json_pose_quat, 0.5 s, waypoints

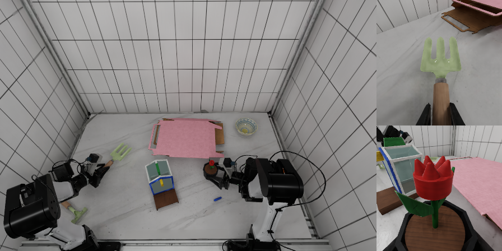R 302 -162 83, 37 92 -15, 93 -38 -4, 64. L 334 340 63, 78 -41 -47, -50 -86 -8, 23. Camera -130 -64 898, 66 1 -75, 0 -100 -1
{"right": {"position": [0.302, -0.162, 0.083], "rotation": [0.377, -0.635, -0.412, -0.534], "gripper": 0.064}, "left": {"position": [0.334, 0.340, 0.063], "rotation": [0.102, 0.823, -0.243, 0.504], "gripper": 0.023}}

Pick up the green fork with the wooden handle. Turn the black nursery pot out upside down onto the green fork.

{"right": {"position": [0.288, -0.153, 0.153], "rotation": [0.436, -0.716, -0.293, -0.460], "gripper": 0.024}, "left": {"position": [0.333, 0.293, 0.108], "rotation": [0.072, 0.722, -0.338, 0.600], "gripper": 0.000}}
